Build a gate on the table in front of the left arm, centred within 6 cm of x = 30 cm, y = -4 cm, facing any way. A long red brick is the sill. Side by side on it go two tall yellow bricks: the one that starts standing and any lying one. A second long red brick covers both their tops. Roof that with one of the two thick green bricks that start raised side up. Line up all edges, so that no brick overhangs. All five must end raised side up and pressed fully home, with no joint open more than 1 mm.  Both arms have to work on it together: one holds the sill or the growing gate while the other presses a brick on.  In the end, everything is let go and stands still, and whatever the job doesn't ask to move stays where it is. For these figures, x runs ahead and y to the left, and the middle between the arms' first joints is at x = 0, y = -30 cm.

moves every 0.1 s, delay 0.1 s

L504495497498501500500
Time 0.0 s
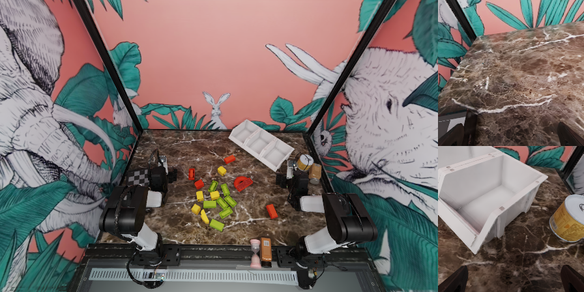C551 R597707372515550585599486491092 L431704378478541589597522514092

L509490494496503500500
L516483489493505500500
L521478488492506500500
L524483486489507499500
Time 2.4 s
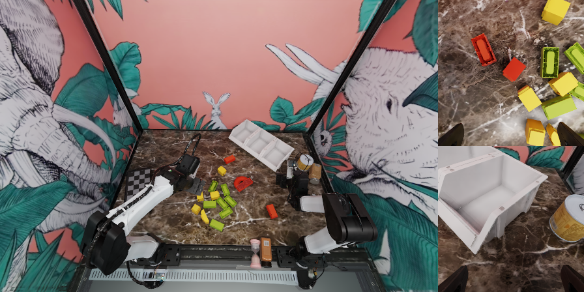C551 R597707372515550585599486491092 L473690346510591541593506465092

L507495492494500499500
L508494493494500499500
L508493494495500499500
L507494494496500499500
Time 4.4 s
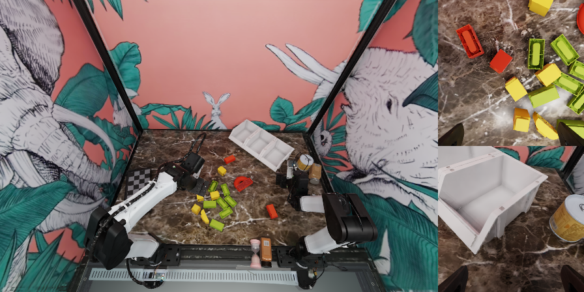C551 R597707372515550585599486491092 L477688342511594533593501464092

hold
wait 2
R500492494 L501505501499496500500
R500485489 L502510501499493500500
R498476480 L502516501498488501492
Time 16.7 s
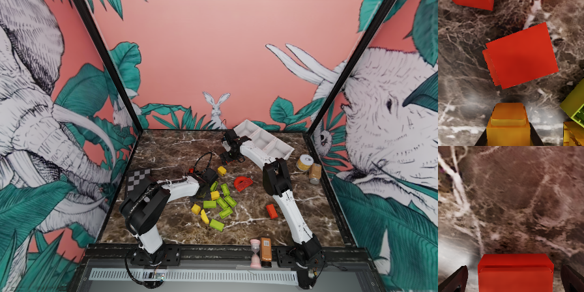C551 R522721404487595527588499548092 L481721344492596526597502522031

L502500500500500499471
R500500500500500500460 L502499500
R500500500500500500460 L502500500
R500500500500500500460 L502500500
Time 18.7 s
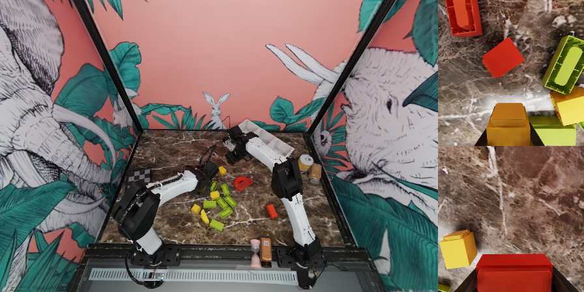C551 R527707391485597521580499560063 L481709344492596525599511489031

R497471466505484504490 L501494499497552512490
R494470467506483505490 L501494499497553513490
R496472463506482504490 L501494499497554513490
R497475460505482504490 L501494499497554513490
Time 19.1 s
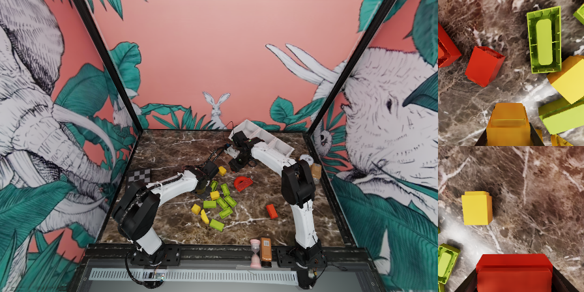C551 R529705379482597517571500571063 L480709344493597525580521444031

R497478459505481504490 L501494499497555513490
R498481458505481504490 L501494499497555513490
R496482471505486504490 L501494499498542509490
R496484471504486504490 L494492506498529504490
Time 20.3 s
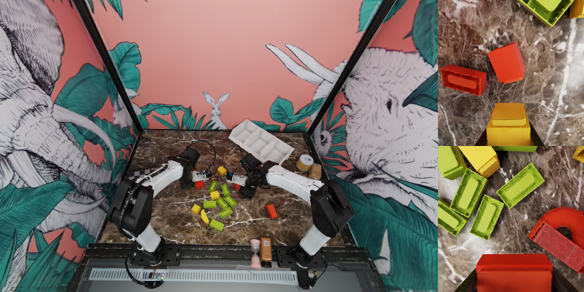C551 R535705343475596508533501594063 L465706357500598522519521404031

R497497472503486504490 L488498518494518492490
R500503463502485503490 L481497524493518490490
R499499472502488503490 L486496519495515492490
R497499478502489504490 L489497517495516491490
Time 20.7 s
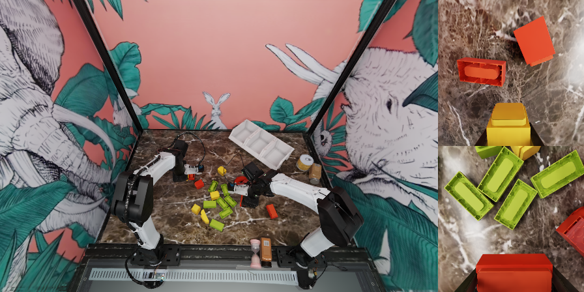C551 R536707334474596505521501598063 L456706365506598516511516402031

R496500481502489504490 L489498516494518491490
R498505476502488504490 L484500522494518490490
R497501481502490504490 L487499516495514492490
R496503486502492504490 L488501513495515492490
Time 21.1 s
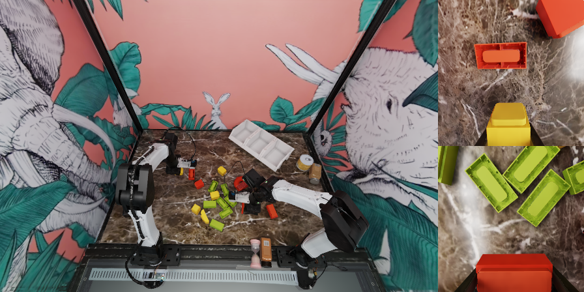C551 R538712326473596501510501599063 L447707376513599511500511401031

R494505490502493504490 L488502513493516491490
R495508489502493504490 L488504516493516490490
R495512490501494503490 L483509516493515490490
R494513494501495503490 L485510512492515491490
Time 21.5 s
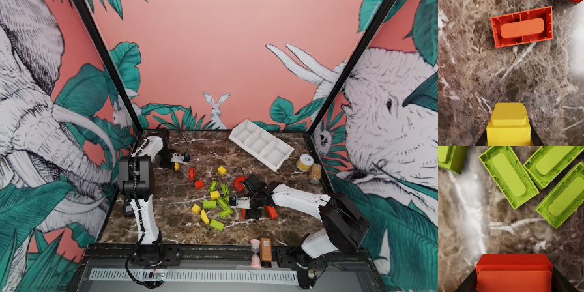C551 R538716323472596501505500600063 L440709384518598505489507401031

R493509497501497503490 L496506505493513492490
R494509497500497503490 L500507502494512492490
R494509497500498503490 L501507498493511492490
R495506497500498502490 L503504498495508492490
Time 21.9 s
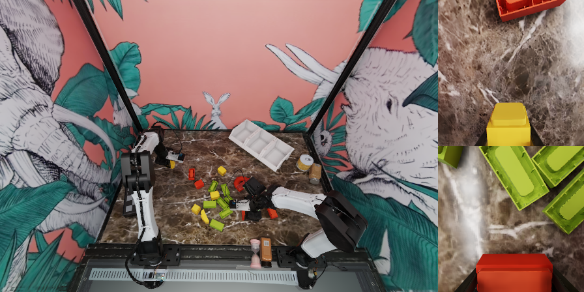C551 R538719324471596502504499600063 L435713388520598499480504402031

R495503496 L502507497495507493490
R495499497 L504508495495506493490
R496499496 L506505497496505493490
R497499495 L507507496497504493490
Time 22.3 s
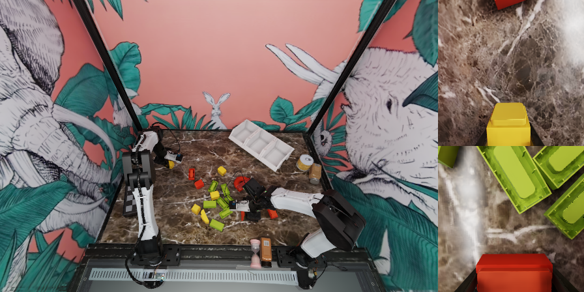C551 R537721324470595503503498600063 L433716390521598495474501403031

R497499495 L508506494497503494490
R498499495 L508506495497502494490
R498499495 L509509495497502494490
R498499495 L508511495497502494490
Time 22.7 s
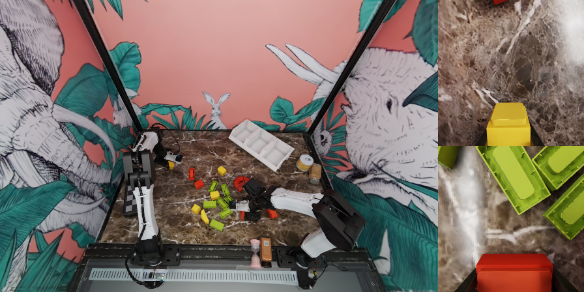C551 R537721324470595503503498600063 L433718390522597494473500404031

R498499495 L508510496498501494490
R498499495 L508510496498501494490
R498499495 L509508495498501494490
R499500496 L509507494498501495490
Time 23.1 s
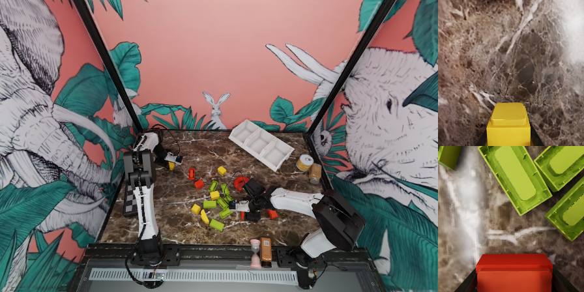C551 R537721323470595502503498600063 L433720390522597494472501404031

R500500497 L509505493497501495490
L509503494497501495490
R500500498 L509502495498501495490
R500500498 L509502494498501495490
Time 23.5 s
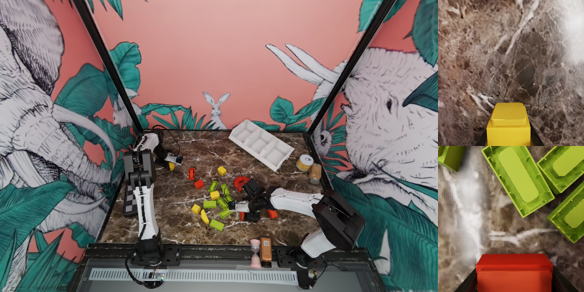C551 R536720323469595502502499600063 L433721390522597494472500404031

L509502495498501495490
R500500498 L509502494497501495490
L509501494497501494490
L509501494497501495490
L509501494497501495490
L509501494497501494490
L509501494497501495490
R500500500500500500526 L504500497499501497526
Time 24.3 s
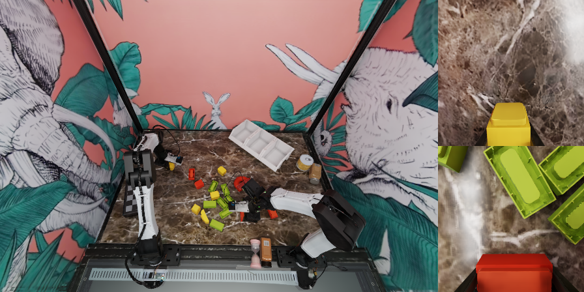C551 R536720323469595502502499600063 L433721390522597494472501404031

R500500500500500500526 L500500500500500500526
R500500500500500500523 L500500500500500500523
hold
L503499497
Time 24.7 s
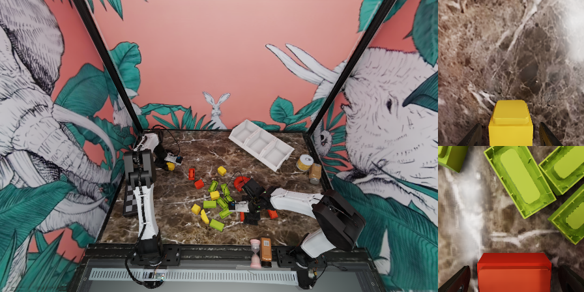C551 R536720323469595502502499600087 L432721391521598495472501404055

L504499497
R502490500 L503490497
R503481500 L502481497
R505470499500503501500 L502468497
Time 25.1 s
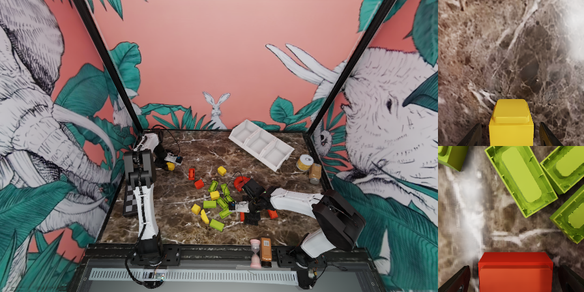C551 R537720322471596500502501600087 L432720391520598495472501404055

R504459500502505502500 L501458497
R507461496502511502500 L501457494498497498500
R512469490501517501500 L501459492496494498500
R517478486500522499500 L503471489493480498500
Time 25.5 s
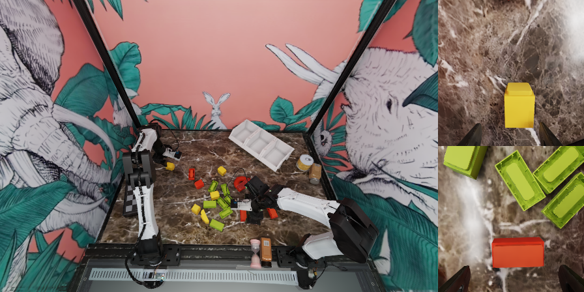C551 R538709320467594504508499600087 L431710393520598497474502404055

R522485484499526498500 L503479490490467498500
R525491486499527497486 L504489489486448499500
R526494490499527497486 L504490492485434500500
R524495495500525498478 L504491495484425501500
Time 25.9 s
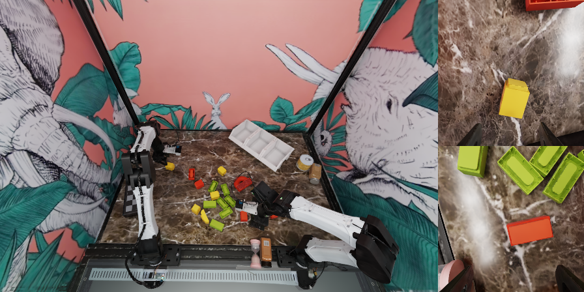C551 R543705314469595509529500596074 L431708391520598496513493401055

R524496497501524498485 L503491496483420501500
R525497498501524498489 L503491495483418501500
R528497499501525498500 L503491496483417502500
R531498502501527498500 L503491497483416502500
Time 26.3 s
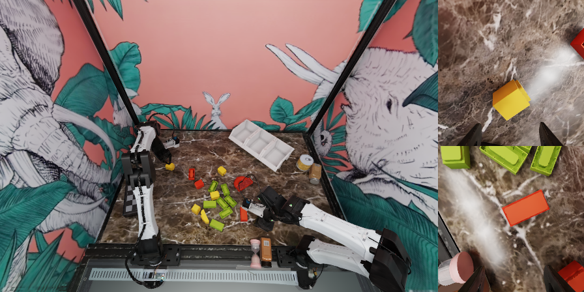C551 R549704311472595514546501589057 L432707391519598496572483432055

R534499504502529498500 L503491497483416502500
R535500508502531498500 L503491498483416502500
R535501510502531498500 L503491498483415502500
R534502514502531498500 L504491498492436502500
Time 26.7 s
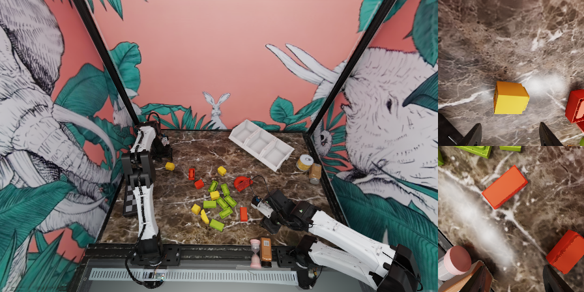C551 R558704311477595521569501572056 L433707390518598495597483517055

R533502517502530498500 L506491499499456503500
R530503520502529498500 L508490499508471507500
R528503523502529498500 L508484505515478511500
R523503524503527498500 L509481509520482514500
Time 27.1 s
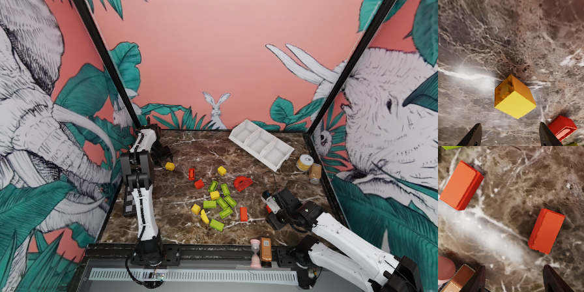C551 R566705314484596525585501552056 L434710387515599496585489551055

R519503526503525498500 L508482514522483516500
R514502524505520499500 L505486515522482517500
R511500523505517499500 L503488514521482518500
R507497519506512500500 L502487513521481519500
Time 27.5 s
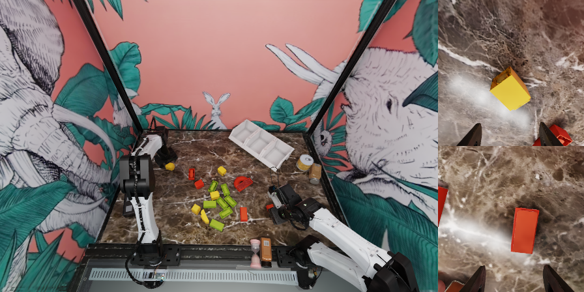C551 R570707318491596526595501531056 L438709385497599512577495563055

R506496515505508499500 L501485513521481519500
R505495512506506499500 L501484512521481520500
R504495511506505499500 L500483511520481520500
R504495511505504499500 L499483509519480520500
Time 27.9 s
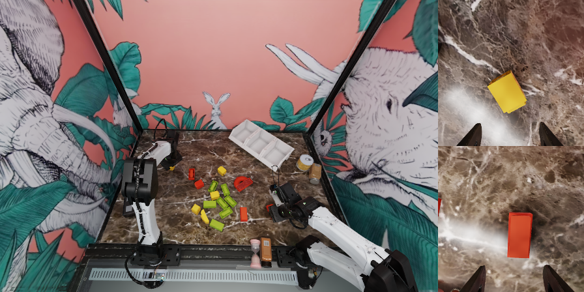C551 R571707319492596526596501528056 L440710386479595522570499572055

R504495510505504499500 L498483507518480521500
R504495509505503499500 L498483505517480521500
R504495509505503499500 L498485502515480522500
R504495509505503499500 L497490500513480522500
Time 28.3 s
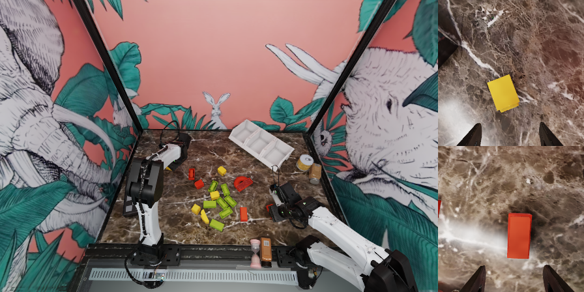C551 R571707320492596526596501527056 L443707388455584531556499583055

R504495509505503499500 L497494498510480523500
R504495509505503499500 L497493498509481522500
R504496509504503499500 L497490497508482521500
R503496507504502499500 L496489495507485519500
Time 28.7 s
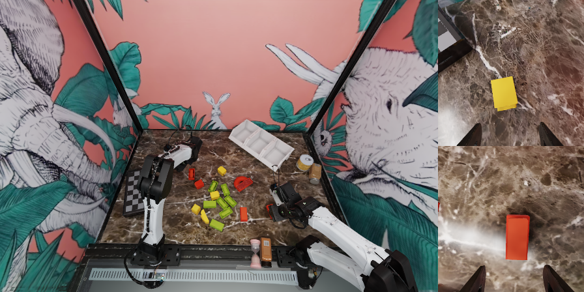C551 R571707321493596528597499526056 L445709389436571529541501591055

R501497505503502500500 L495489493505487517500
R500497503 L495490492503490515500
R500498502 L496491493502491514500
R500498502 L496492493501494511500
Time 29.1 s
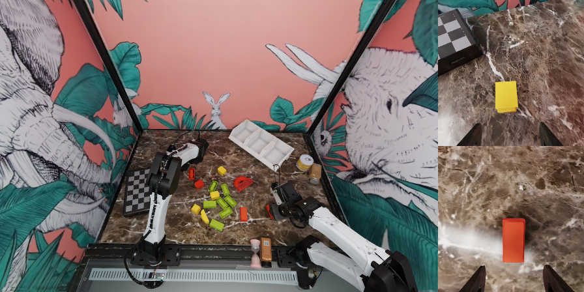C551 R572706322494595530597499525056 L445708389425562524530500595055

L496492494500497508500
L496493493499499506500
L498493496499500505500
L498493496499500505500
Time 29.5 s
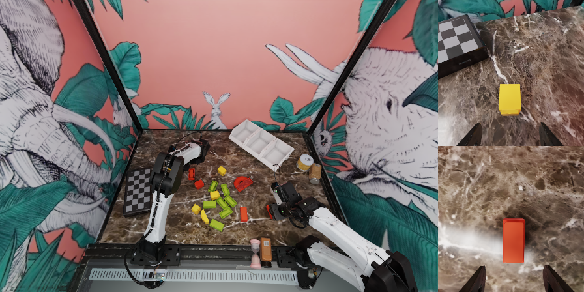C551 R572706322494595530597499525056 L444708388422559522527500596055

L498494497499501505500
L499494497499501504500
L499494498499501504500
L499494498499501504500
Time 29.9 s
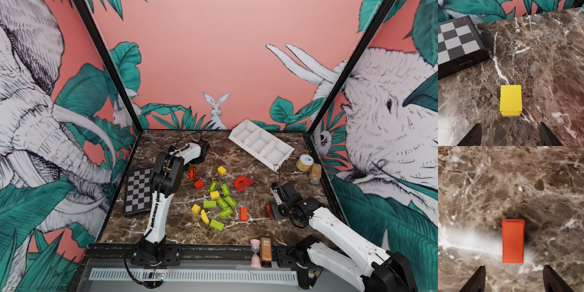C551 R572706322494595531597499524056 L444707388422559522526500596055

L499494498499501504500
L499494498499501504500
L499494498499501504500
L500495498499501504500
L500496498
L501498499
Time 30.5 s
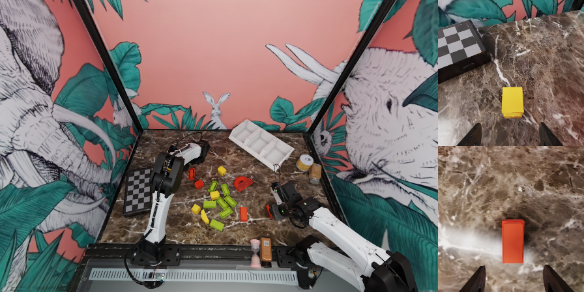C551 R572706322494595531597499524056 L444706387420556522527501596055

hold
hold
hold
R499507502 L497505502
R499513503 L494511504
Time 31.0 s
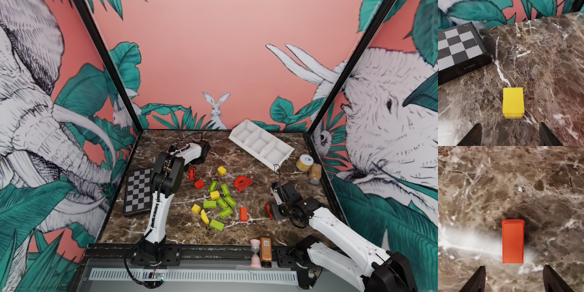C551 R572706322494595531597499524056 L444706387420556522527501596055

R499523505499501500500 L490520506
R500530503 L487527506
R500525502 L486526504
R499520503 L487524503
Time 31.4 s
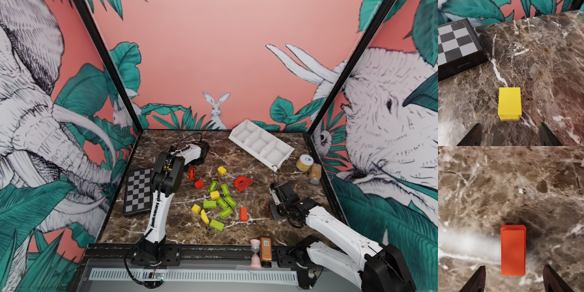C551 R571712323494595530597498523056 L442711389420556522527501596055

R498517504 L490521504
R499518502 L491520503
R500515499 L492517502
R501513499 L492515501
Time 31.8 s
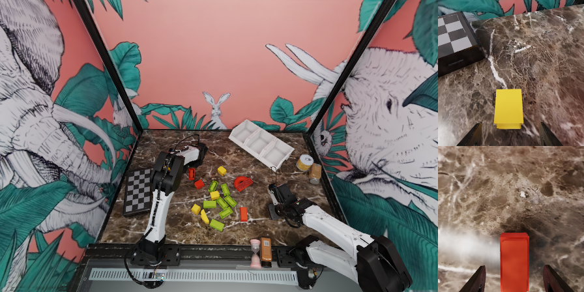C551 R571715325494595532597499523056 L440715390420556522527500596055

R501513498 L492514501
R502515497 L492514500
R502514496 L491515500
R501513496 L491515499
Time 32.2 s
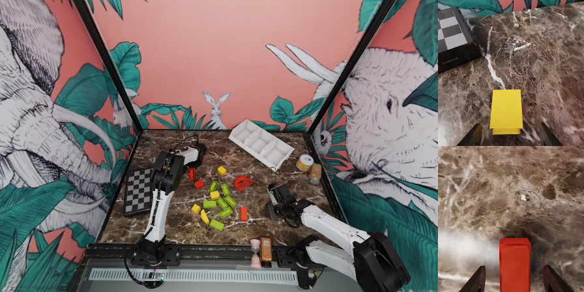C551 R571718326494594533597499522056 L439718390420556523527500596055

R501513496 L492515499
R501512495 L493512499
R502510494 L494509499
R502509494 L494507498
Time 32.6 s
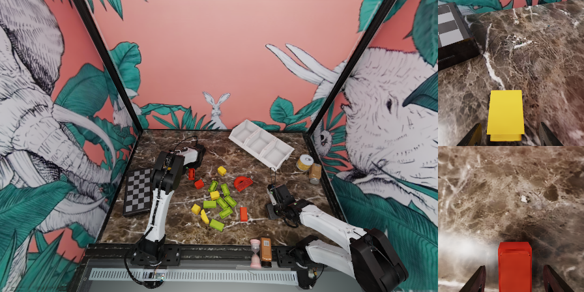C551 R570719327493594533597499522056 L438720391420556523527500596055

R502508494497500499500 L495507498
R502509493497500498500 L494507497
R503509492497500498500 L494506497
R503508493497500498500 L494506497
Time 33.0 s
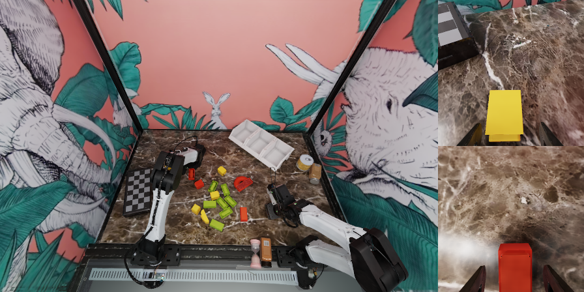C551 R570719327494594533598499522056 L438720391420556523528500596055

R503508493497499499500 L495506497
R503508493497499499500 L495506497
R502508493497499499500 L495506497
R502508492497499499500 L495506497
R502508492497499499500 L495506497
R502508492497499499500 L495505498
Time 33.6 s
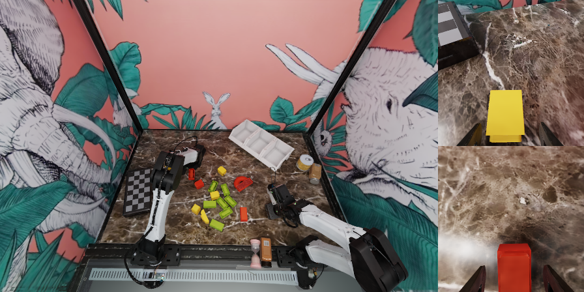C551 R571719327494594534598499522056 L438720391420556523528500596055

R502508492497499499500 L497504499
R502508493497499499500 L498502500
R502507494497499499500
R501504496
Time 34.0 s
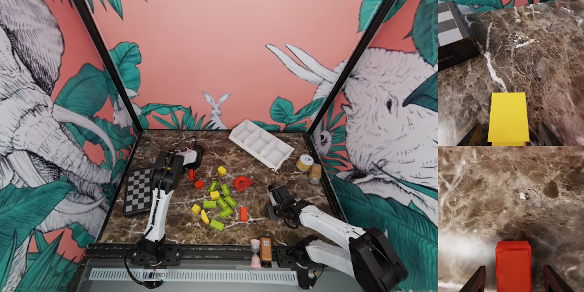C551 R571720326494594532598498522056 L437721390420556522528501596055

R500503497
R500503497
R500503497
R500503497
R500503497
R500503497
R500503497
R499502498
R499501498
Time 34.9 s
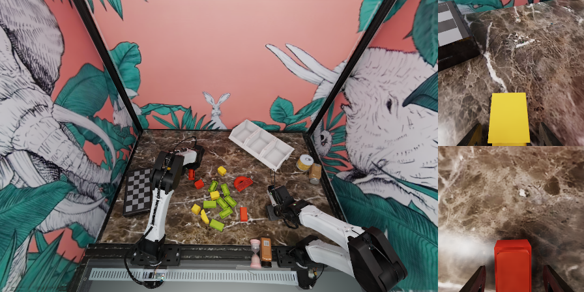C551 R571721325495595531598498522056 L437721390420556522528501596055

hold
hold
hold
R500500500500500500460 L500500500500500500460
R500500500500500500460 L500500500500500500460
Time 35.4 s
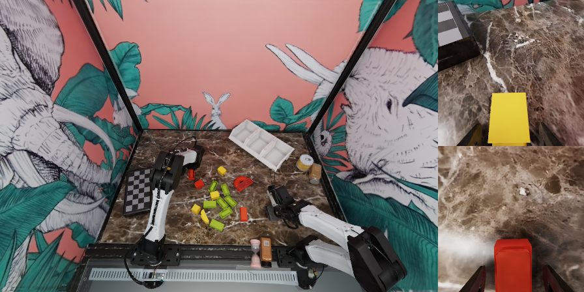C551 R571721325495595531598498522047 L437721390420556522528501596046

R500500500500500500464 L500500500500500500463
R500500500500500500471 L501501500500500499471
R500500500500500500471 L501501500500500499471
R500500500500500500471 L501501500500500499471
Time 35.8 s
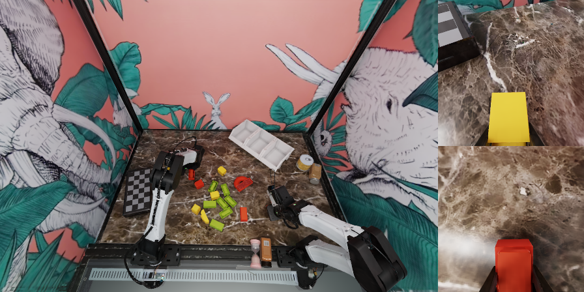C551 R571721325495595531598499522031 L437721390420556522528501596031

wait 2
R500490500 L501490500
R500481501 L501479500
R497470510500502500490 L500467498498501496490
R492463521501504500490 L500456499498502492490
R489468532501507500490 L501453499499502487490
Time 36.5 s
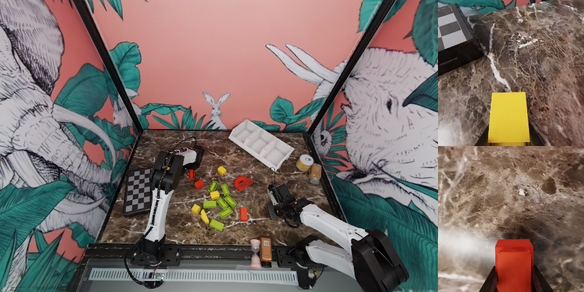C551 R571716326495595531598499522031 L436720389420556520528505596031

R489478536499510499490 L501457499500503483490
R491486535498511499490 L502467497499504483490
R491491539500511499490 L502478492496505481490
R490495542501512500490 L503483489495506480490
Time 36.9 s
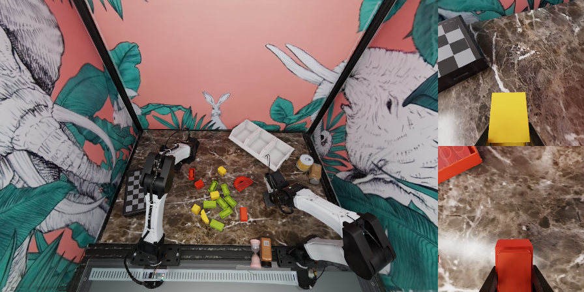C551 R565710339496596529599499515031 L434709388429568521530503595031

R492498539502511499490 L504485490495505481490
R492502539503511500490 L504483489496506478490
R492505539504511500490 L504482487495507476490
R493510535504510500490 L503481483494507473490
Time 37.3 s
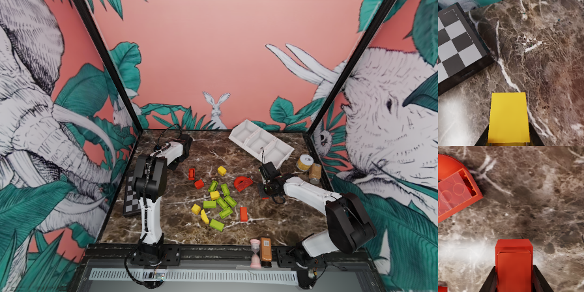C551 R562712347499596527600498508031 L433708385441579517534504594031

R495513530504509500490 L503481483494508472490
R498513522504508500490 L505483482493508472490
R499512519505506500490 L507486480492509472490
R500509516505505500490 L508486479492509472490
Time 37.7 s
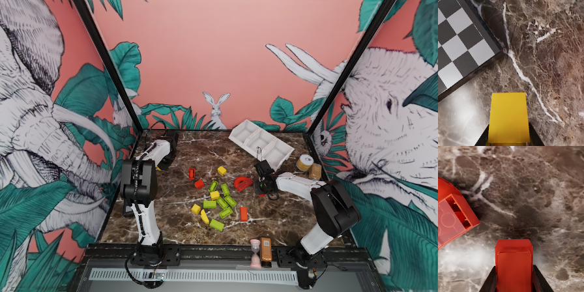C551 R560719353501596527600498503031 L429705379464593510538504592031

R501508513505504500490 L508484480493509471490
R503505508503504500490 L508483482494509471490
R504504505502504499490 L508482485496509473490
R504502505501503499490 L511482492499507479490
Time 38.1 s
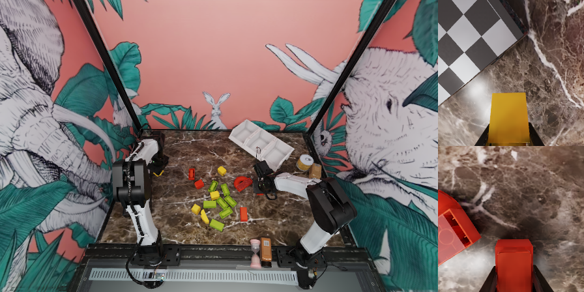C551 R560720355500595530600499501031 L427705371489599499544506590031

R504502504501503499490 L512484493499507482490
R504502503501503499490 L511486495500506484490
R504501503501503499490 L508487496499505485490
R504501503501503499490 L506489498500503488490
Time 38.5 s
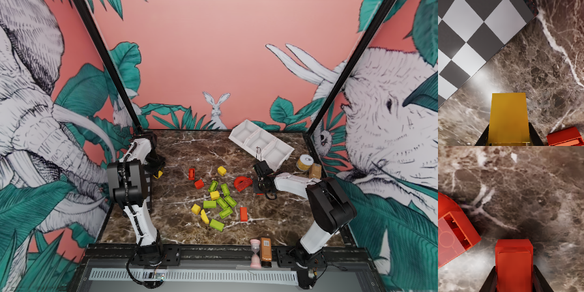C551 R560721356500595530600499501031 L427704368502600495548503587031

R505501503501503499490 L507490498499503488490
R505501503501503499490 L507493496498503488490
R505501502500503499490 L506493497498502489490
R504501502500503499490 L506492498499502490490
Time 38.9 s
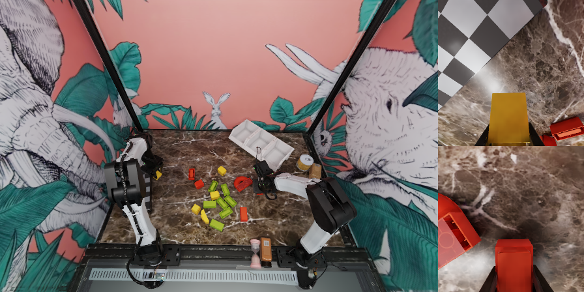C551 R560721356500595531600499501031 L427704366510599491551503586031

R504501502500503499490 L507491499500502491490
R504501502500503499490 L507490501501501492490
R504501502500503499490 L507491503501501494490
R504501502500503499490 L506492504501500495490
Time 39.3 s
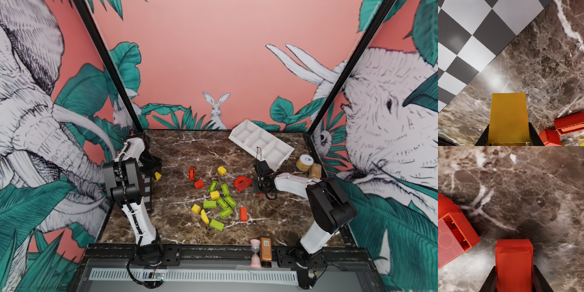C551 R560721356500595531600499501031 L426703365514598489552502585031

R504501502 L506492504502500496490
R503500502 L506492504502500496490
R502500502 L506492504502499497490
L506492504502499497490
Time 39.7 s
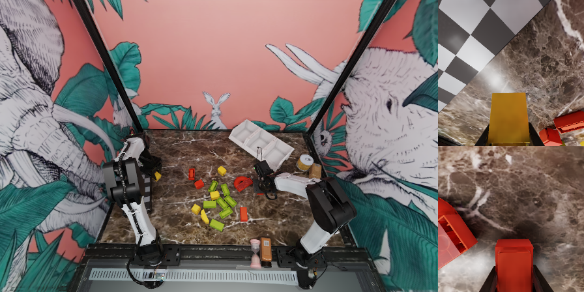C551 R560721356501595531600499499031 L427703365515598489553502585031

L506492504502499497490
L506492504502499497490
L506492504502499497490
L506492504502499497490
L505492504502499497490
L504494503
L503496501
